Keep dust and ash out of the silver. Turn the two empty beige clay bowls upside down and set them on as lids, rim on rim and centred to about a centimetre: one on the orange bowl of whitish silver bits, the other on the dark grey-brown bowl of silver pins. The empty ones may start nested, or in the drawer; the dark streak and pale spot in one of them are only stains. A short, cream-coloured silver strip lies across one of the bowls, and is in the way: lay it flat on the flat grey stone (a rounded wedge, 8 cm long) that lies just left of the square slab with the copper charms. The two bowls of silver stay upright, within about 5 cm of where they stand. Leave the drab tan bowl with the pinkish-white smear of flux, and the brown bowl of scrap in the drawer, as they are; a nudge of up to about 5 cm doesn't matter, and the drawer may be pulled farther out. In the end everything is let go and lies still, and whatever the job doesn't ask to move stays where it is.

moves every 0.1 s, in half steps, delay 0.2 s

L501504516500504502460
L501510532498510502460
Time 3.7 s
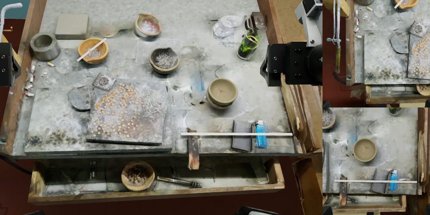C563 R567601329496588548600502505094 L431600323500588547600496506084

L501520560498518504460
L505524580499524508478
L508518590501528510488
L512514591505530510500
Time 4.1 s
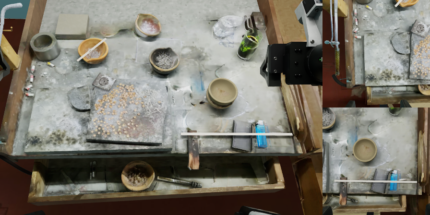C563 R567601329496588548600502505094 L430605329502590543600497502034

L510514591507530511500
L514520591507530509500
L510512571507524509500
L514516571507524507500
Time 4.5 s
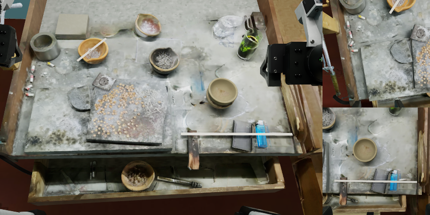C563 R567601329496588548600502505094 L432611341505591540599500487033

L518518573507524507500
L521526584507528509500
L518522569505522508500
L520526567505524508500
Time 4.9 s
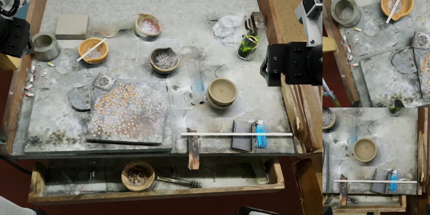C563 R567601329496588548600502505094 L434616351507592539597503476033

L522528568507524507500
L527536576507528507500
L523530562505522508500
L525534562504522506500
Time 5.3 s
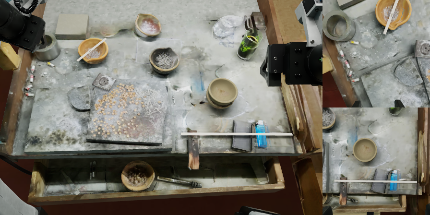C563 R567601329496588548600502505094 L437623360509592538594505466033

L528534564505524508500
L532544572505526508500
L527538558504522506500
L527540552503522506500
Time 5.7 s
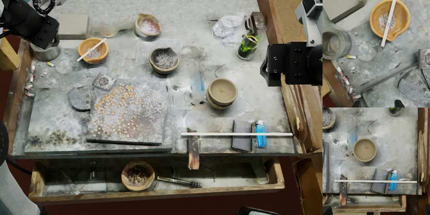C563 R567601329496588548600502505094 L441631369510593536589507456033

L526534548504520506500
L528534550504520506500
L528534542504518506500
L523528538504516504500
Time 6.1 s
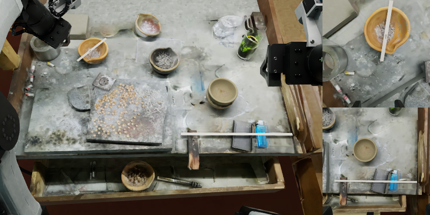C563 R567601329496588548600502505094 L445638375512593535585509448033

L515514529504512504500
L512512527504510504500
L514512523502510502500
L516514523502508502500
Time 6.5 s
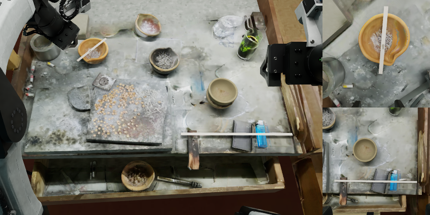C563 R567601329496588548600502505094 L447642378512593534582510443033

L516516523502508502500
L516516521502508502500
L516514521502508502500
L514514519500508502500
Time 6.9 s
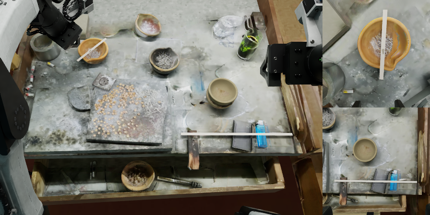C563 R567601329496588548600502505094 L448645379513593534580511441033

L512508517500506502500
L509504513
L509504509
L507504507
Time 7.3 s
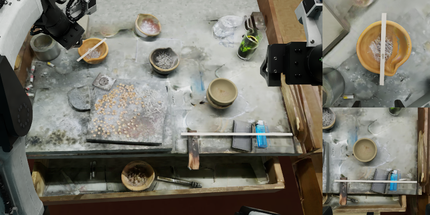C563 R567601329496588548600502505094 L449646381513593534579511440033

L507504507
L507502507
L507502507
L507502507
L509502507
L509504507
L506504503
L504506504
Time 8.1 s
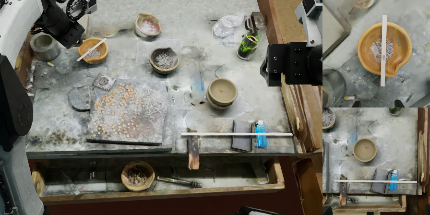C563 R567601329496588548600502505094 L449645381513593535579511439033

L504506504
L504506504
L502504504
L502504504
L502504500
L504504498
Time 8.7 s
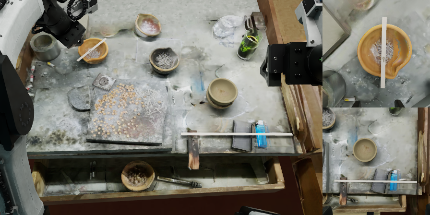C563 R567601329496588548600502505094 L449645382513593535578512439033

L504504498
L502504498
L502504498
L502504498
L502504498
L502504498
L502504498
L506514503
L509526509
L518548521
L523562530502502500500
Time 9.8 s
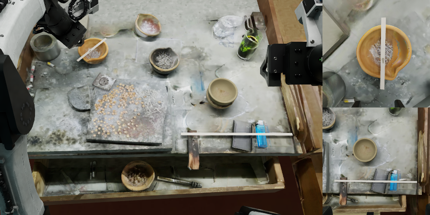C563 R567601329496588548600502505094 L451648382513594533578511438033

L521552530
L516550527
L512546523
L510548521
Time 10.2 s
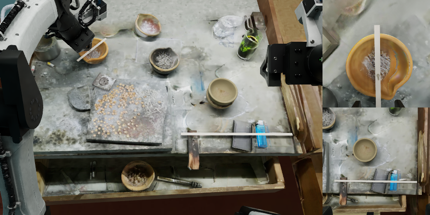C563 R567601329496588548600502505094 L454655386514594533576511436033

L509548515
L507544511
L505538508
L503532508500494498500
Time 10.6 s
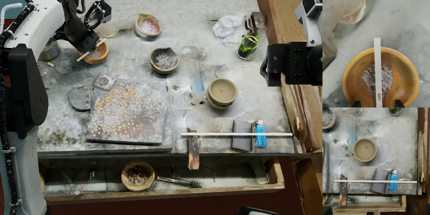C563 R567601329496588548600502505094 L456661389514593534575512435033

L501530506500494498500
L502532504498494498500
L500528502498494498500
L502526500498494498500
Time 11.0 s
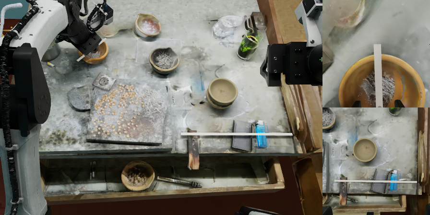C563 R567601329496588548600502505094 L456663390514593534575513435033

L500524502500494498500
L500520502500494498500
L500520498498494498500
L500522496496494498500
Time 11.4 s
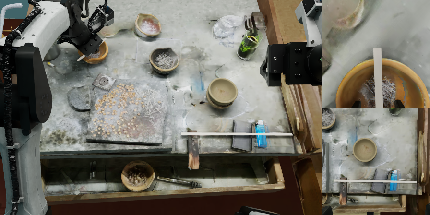C563 R567601329496588548600502505094 L456665391514593535575513435033

L499520494496494498500
L499518494496494498500
L500514496498494498500
L500512496498494498500
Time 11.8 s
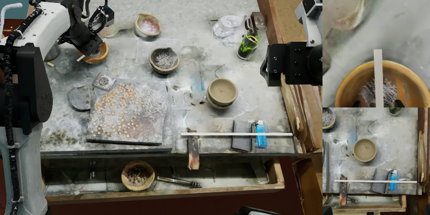C563 R567601329496588548600502505094 L456666391514593534575513435033

L500514496498494498500
L500512496498494498500
L500514496498494498500
L500514496498494498500
L500514496498494498500
L500514496498494498500
L500514496498494498500
L499514494498494498500
L499510494
L500504498
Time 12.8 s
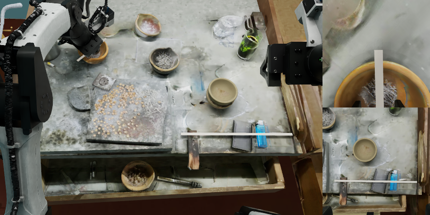C563 R567601329496588548600502505094 L456667391514593534576512436033

hold
hold
L500500500500500500495
L500498500500500500495
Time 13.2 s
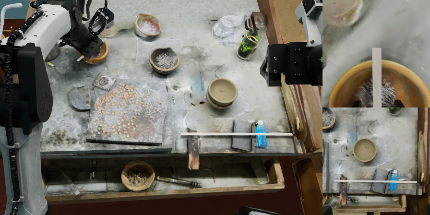C563 R567601329496588548600502505094 L456667390513593534577512437033

L500500500500500500495
L500500500500500500495
L500500500500500500495
L500498500500500500495
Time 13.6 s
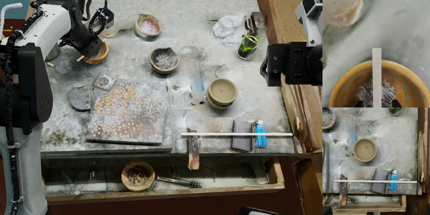C563 R567601329496588548600502505094 L456667390513593534577512437026

L500500500500500500495
L500500500500500500495
L500498500500500500495
L500498500500500500495
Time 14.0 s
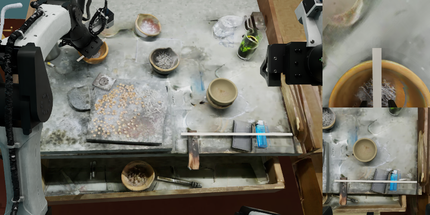C563 R567601329496588548600502505094 L456667390513593534577512437019

L500500500500500500495
L500500500500500500495
L500500500500500500495
L500500500500500500495
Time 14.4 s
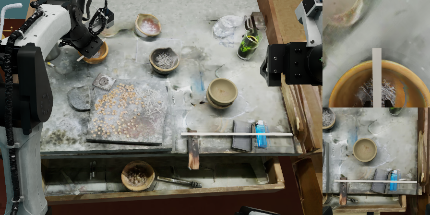C563 R567601329496588548600502505094 L456667390513593534577512437012

L500500500500500500495
L500498500500500500495
L500500500500500500495
L500500500500500500495
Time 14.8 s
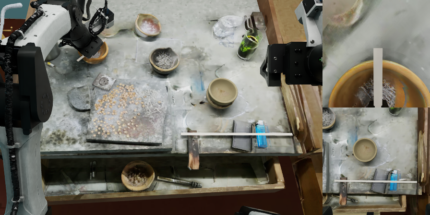C563 R567601329496588548600502505094 L456667390513593534577512437006

L500498500500500500508
L500488496
L499474492
L498452478500496500500
L497430462498492500500
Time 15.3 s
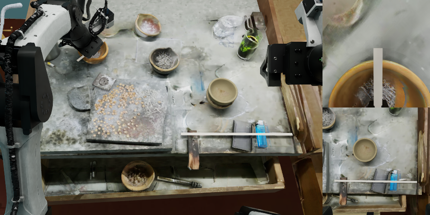C563 R567601329496588548600502505094 L456667390513593534577512437006

L497420440496478500500
L497410424496468500500
L497412414500456500500
L494422412502450500500
L488436411504444502500
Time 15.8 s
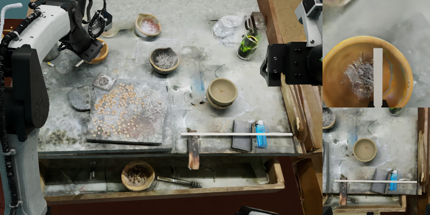C563 R567601329496588548600502505094 L457663381509595530584509446006

L485444417508440501500
L481450421512438503500
L479450423516438503500
L482450453518454502500
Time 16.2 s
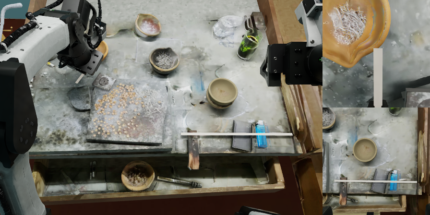C563 R567601329496588548600502505094 L456661364500596527595509469006

L480454460518458502500
L481460466520462502500
L480466456516464503500
L485462471516474501500
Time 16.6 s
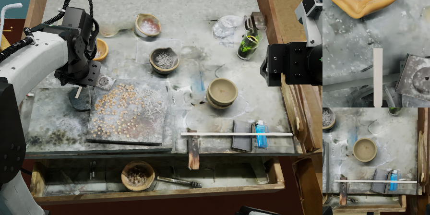C563 R567601329496588548600502505094 L455660355492596528599511490006

L487468485518478500500
L487476491516482501500
L489482487514484503500
L491478491514486503500
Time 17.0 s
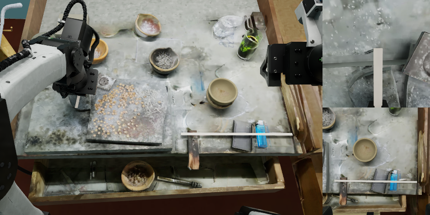C563 R567601329496588548600502505094 L453661349488595528599512502006

L492470497516490501500
L492470505516494501500
L493474507514496501500
L493478507512496501500
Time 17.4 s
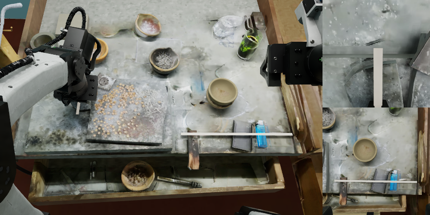C563 R567601329496588548600502505094 L453664347487595528599512506006

L492480505512496501500
L492478505510498501500
L492478505510498503500
L492476505510498503500
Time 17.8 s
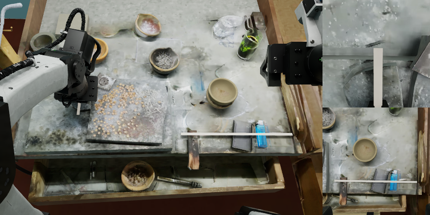C563 R567601329496588548600502505094 L453665347487595530599512507006

L492476505510498503500
L492474505510498501500
L492476505510498501500
L492476505510498501500
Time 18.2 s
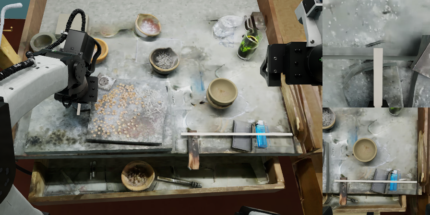C563 R567601329496588548600502505094 L453665347487594530599512507006

L492476505510498501500
L492476505508498501500
L492476505508498501500
L492476505508498501500
L492476505508498501500
L492476505508498501500
L492476505508498501500
L492476505508498501500
L492478505506498501500
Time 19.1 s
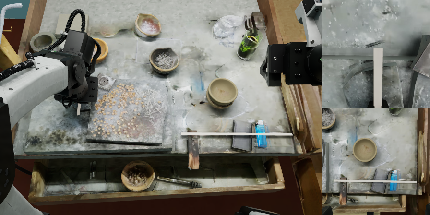C563 R567601329496588548600502505094 L453665347487594531599512507006

L496484502
L498494500
hold
hold
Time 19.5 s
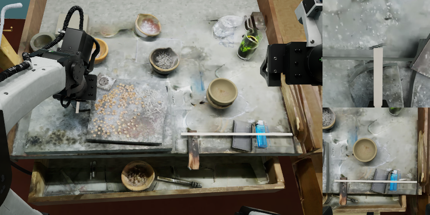C563 R567601329496588548600502505094 L452662348486593533599512508006

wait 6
L500500500
L500504500
R499512510 L500508500
R496526522 L500512500
R491548539504500500500 L500512500
R489560553506500499500 L500512500
R489560559510502499500 L500514500
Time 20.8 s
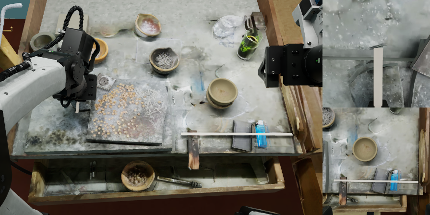C563 R566606330495589546600502506094 L452662348486593534599512508006

R489554561516504497500 L500514498500500500515
R487558561518506496500 L500512498500500500514
R485562558518506496500 L500510500500500500509
R492536549518508498500 L500508502
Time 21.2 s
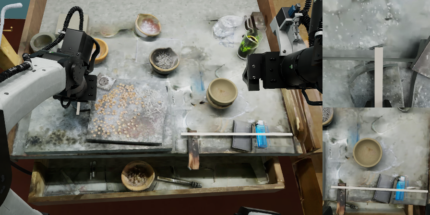C563 R562621337494589545600503508094 L452663348486593534599512508020

R492532545520508498500 L500498502
R488540543520508498500 L500490500
R481562538516506499500 L500484500
R487540531516506499500 L500482500
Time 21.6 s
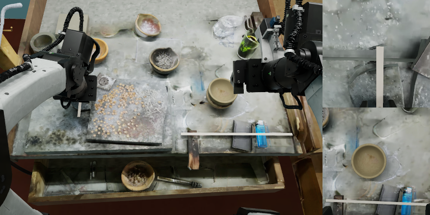C563 R560630341495588548600502507094 L452663348486593534599512508020

R487536531518506500500 L496458498500500500540
R484542529520506500500 L492432499502500498540
R480554522518506500500 L490418499504502498540
R486536519516506499500 L477412490505502494534
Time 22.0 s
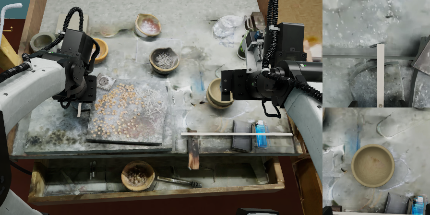C563 R557642342494587549600502507094 L452660347486593534599512508059

R492510525518508498500 L468416477503504492524
R496498526518508500500 L465418467503506490508
R498496520514506501500 L482440475501508490500
R501494514510506499500 L488442473503512490500
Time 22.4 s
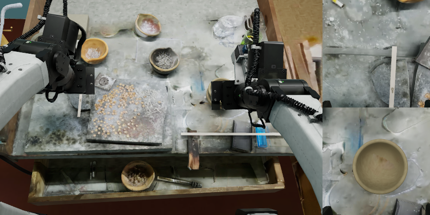C563 R555649343495585552600502507094 L446647346486591539599510513093

R501490512510504499500 L487440469503514488500
R501490510508504499500 L479428462507514487500
R501492508508504499500 L485438469507512489500
R501490508506504499500 L491436467509514489500
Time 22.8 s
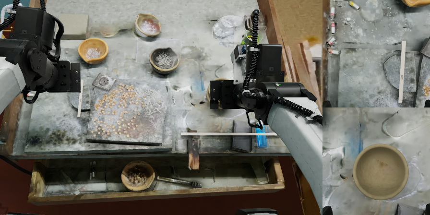C563 R554649344495584554600502506094 L441638341488590543599506513093

R501490506506504499500 L495438460509516489500
R501490506506504499500 L490434455509516489500
R501490506506504499500 L495440462509516491500
R503490506506504499500 L501448468509516491500
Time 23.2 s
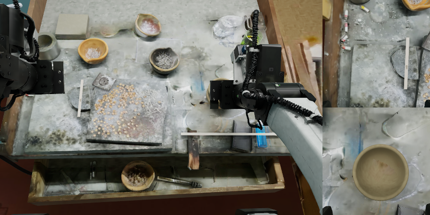C563 R554649344495584554600502506094 L436628335491587549599503513093

R501490506506504499500 L508460471507516493500
R501490506506504499500 L508464473505516494500
R501490506506504499500 L508466477505516494500
R503490506506504499500 L508470481505514494500
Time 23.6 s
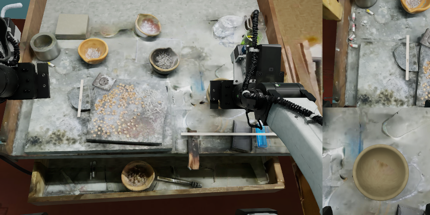C563 R554649344495584554600502506094 L434621330493584554599501511093

R503490506506504499500 L509472485505512494500
R503490506506502499500 L511472489505512494500
R501490506 L512478495506512496500
R500492504 L512478495506512496500
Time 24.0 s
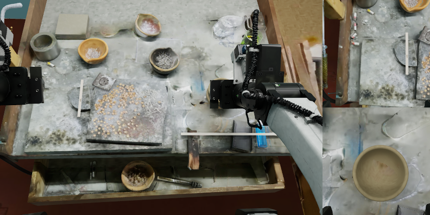C563 R554649344495584554600502505094 L433619327494583555599500510093

R502492504 L511476493506512496500
R502492504 L509476491506512496500
R502492504 L512478495506512496500
R500492504 L512480499506512496500
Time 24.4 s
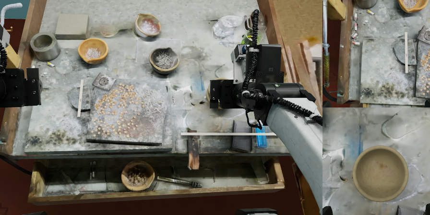C563 R554649344495584554600502505094 L433618325494583556600500509093

R500492504 L514484503504512496500
R502492502 L512486505504510496500
R502492502 L512486505504510496500
R500492502 L512486505504510496500
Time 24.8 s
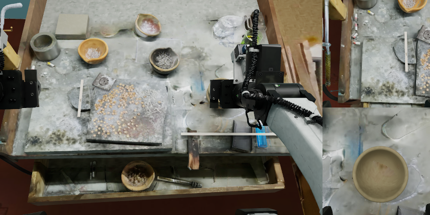C563 R555649344495584555600502505094 L433617324495582557600500508093

R500492502 L512486505504510496500
R502492502 L512486505504510496500
R502492502 L512486505504510496500
R500492502 L510486503504508496500
R500490502 L506492503502506496500
R500492502 L504498502
R500492502
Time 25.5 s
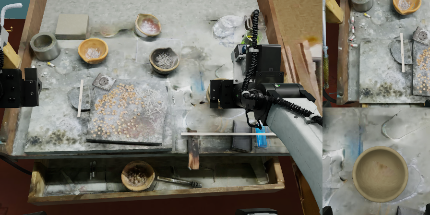C563 R555649344495584555600502505094 L434615325498581558600499505093

R502492502
R502492502
R500492502
R500492502
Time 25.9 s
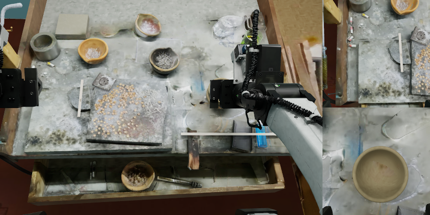C563 R555649344495584555600502505094 L435615325499581558600498504093

R500490502
R500492502
R502492502
R502492502
R500492502
R502492502
R502492502
R500492502
R500492502
R500492502
R502492502
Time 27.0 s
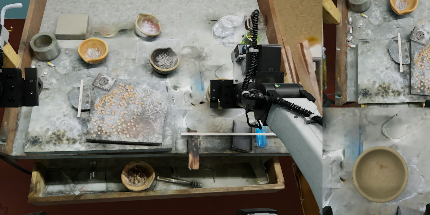C563 R555649344495584555600502505094 L435615325499582558600498504093

R501502506
R501512510
R501534516
R502550522
R502550522
R502544526
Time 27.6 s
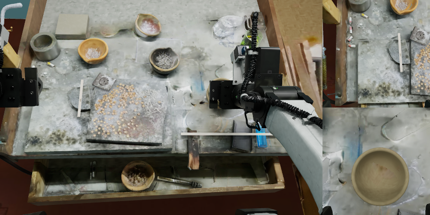C563 R555653345495583556600502505094 L435615325499582558600498504093

R501530532
R501528532
R502526524
R502522520
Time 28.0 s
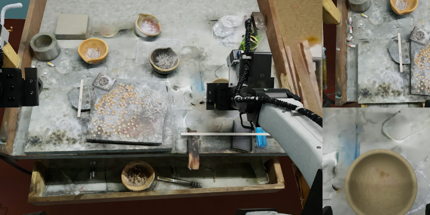C563 R554659349495583556600502505094 L435615325499582558600498504093

R502520520
R502520520
R502518520
R502512518
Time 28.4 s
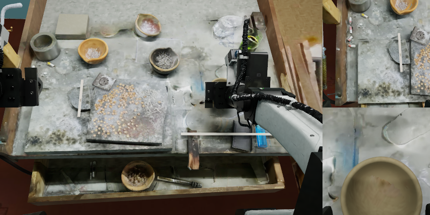C563 R554661351495583556600502505094 L435615325499582558600498504093

R502508520
R502506520
R502504518
R502500518
